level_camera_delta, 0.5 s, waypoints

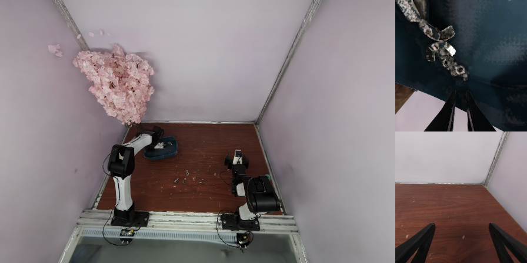R 245 820 456, 16 22 96, 99 -7 -15, 93. L -383 871 560, -52 81 25, 12 36 -93, 19. Camera 930, -1 77 63, 100 1 0

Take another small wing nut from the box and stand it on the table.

L498534504508500498499
